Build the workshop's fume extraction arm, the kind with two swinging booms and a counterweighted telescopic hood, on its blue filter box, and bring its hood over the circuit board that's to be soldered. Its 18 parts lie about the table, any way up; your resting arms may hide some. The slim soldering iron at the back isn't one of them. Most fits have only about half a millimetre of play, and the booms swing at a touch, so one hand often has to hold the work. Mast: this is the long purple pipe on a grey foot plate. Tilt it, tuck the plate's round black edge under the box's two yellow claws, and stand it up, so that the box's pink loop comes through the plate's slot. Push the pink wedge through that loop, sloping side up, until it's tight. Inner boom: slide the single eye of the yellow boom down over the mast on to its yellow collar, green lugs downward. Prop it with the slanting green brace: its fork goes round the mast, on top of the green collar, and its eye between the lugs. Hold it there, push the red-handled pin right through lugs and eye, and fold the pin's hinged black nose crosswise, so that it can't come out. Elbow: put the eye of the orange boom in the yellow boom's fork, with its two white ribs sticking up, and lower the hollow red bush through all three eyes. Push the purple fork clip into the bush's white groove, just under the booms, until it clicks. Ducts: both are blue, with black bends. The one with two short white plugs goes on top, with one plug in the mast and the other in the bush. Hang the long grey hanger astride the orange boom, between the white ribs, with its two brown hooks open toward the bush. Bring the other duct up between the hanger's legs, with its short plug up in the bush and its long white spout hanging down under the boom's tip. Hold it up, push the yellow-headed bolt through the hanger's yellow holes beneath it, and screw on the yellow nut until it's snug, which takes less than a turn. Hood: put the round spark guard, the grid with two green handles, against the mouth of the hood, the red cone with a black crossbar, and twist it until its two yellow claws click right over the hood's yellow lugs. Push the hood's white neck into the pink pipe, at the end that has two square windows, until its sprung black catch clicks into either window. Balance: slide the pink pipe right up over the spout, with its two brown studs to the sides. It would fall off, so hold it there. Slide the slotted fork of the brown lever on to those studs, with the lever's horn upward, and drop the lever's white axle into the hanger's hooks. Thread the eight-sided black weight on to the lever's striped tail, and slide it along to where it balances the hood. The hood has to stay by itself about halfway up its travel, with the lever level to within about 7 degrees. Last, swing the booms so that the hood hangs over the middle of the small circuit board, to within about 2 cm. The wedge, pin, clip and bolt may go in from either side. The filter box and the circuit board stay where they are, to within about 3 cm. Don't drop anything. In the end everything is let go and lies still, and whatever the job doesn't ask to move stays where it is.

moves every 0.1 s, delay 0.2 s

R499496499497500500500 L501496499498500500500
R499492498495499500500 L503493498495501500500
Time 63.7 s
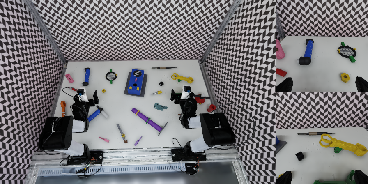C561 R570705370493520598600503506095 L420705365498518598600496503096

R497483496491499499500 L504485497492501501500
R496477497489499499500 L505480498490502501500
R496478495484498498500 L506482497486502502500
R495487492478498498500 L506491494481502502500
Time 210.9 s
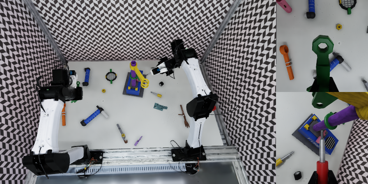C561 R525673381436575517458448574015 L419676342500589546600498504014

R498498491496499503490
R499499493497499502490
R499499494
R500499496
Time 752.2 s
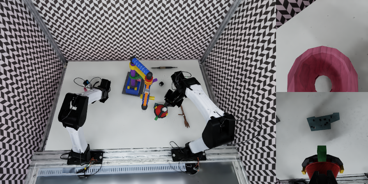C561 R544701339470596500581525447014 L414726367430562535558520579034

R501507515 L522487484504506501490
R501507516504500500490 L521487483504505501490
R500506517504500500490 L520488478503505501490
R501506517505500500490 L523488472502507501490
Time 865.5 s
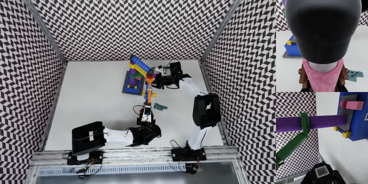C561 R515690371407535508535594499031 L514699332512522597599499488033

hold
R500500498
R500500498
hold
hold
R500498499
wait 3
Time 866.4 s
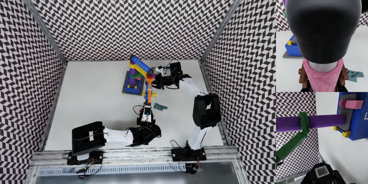C561 R515690371407535508535594498031 L514699332512522597599499488033

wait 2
R498499499
R496499497
R495497497
R495496497
R495497498
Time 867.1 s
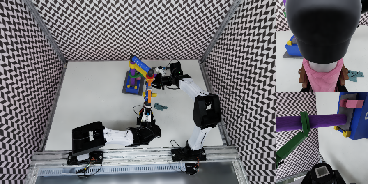C561 R515689370407535508535594498031 L514699332512522597599499488033

R496499499
R497500500
R498501500
R498501500
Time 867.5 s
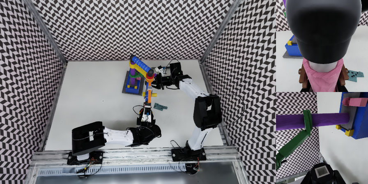C561 R514688370407535508535594498031 L514699332512522597599499488033

R498501500
hold
hold
hold
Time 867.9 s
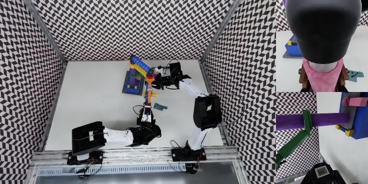C561 R514688370407535508535594498031 L514699332512522597599499488033

hold
R500501500
R500503500
R500502500
R500502500
R500502500
R500502500
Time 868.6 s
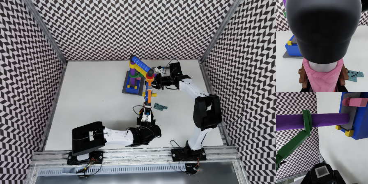C561 R514689370407535508535594499031 L514699332512522597599499488033

R500502500
R500502500
R500502500
R500502500
R500502500
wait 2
R501502499
R501502498
R502501497
R502501497
R502500496
R502499495
R502498494
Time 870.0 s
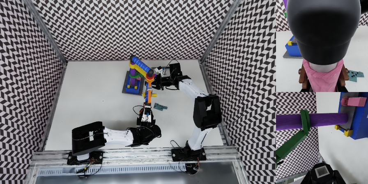C561 R514690370407535508535594499031 L514699332511522597599499489033

R502497493
R502496493
R502496493
R501496494
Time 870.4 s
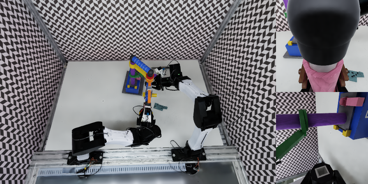C561 R514690369407536509536593499031 L514699332511522597599499489033

R501496494
R501496494
R501496494
R501496494
R501497494
R500498494
R499499495
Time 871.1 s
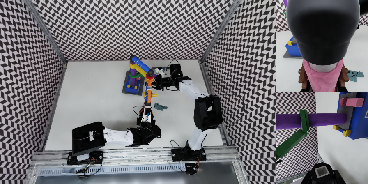C561 R515690369407536510536593500031 L514699332511522597599499489033

R498500495
R498500495
R498500496
R498500496
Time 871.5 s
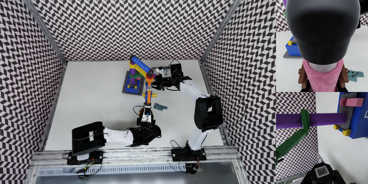C561 R515689369407536510536593500031 L514699332511522597599499488033

R498500496
R498500496
R498499497
R498499497
R498499497
R498499497
R498499497
R498499497
R498499497
R498499497
R498499497
R499499497
R500499497
R500498497
R501498497
R502498496
R502498496
R501498496
R501498496
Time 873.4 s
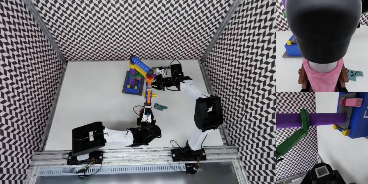C561 R516689369407536510536593500031 L515699332512522597599499488033

R501498497
R501498497
R501498497
R500498497
R500498497
R501498497
R501498497
R500498497
R501498497
R500498497
R500498497
R499498500
R498499503
R500499505
R503500507
R506500509
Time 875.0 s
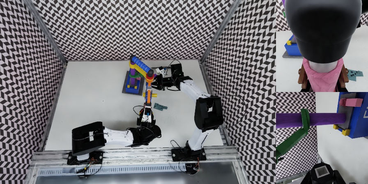C561 R516689369407536510536593500031 L515699332512522597599499488033

R508502510
R510504511
R509505510
R508505511
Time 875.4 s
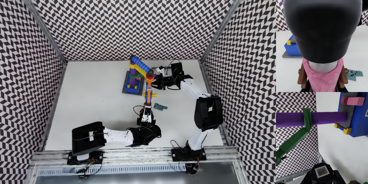C561 R516688369407536508536593500031 L515700332512523597599499488033

R508506516502502498490
R507506517503503498490
R506506516503503498490
R505506515503504498490
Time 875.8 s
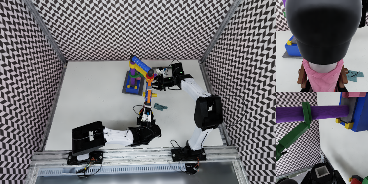C561 R516688367406534504534594497031 L514699332512522597599499488033

R505506514503504498490
R504506514503504498490
R504506513503504498490
R504506513504504498490
R504506513504504498490
R504504514504504498490
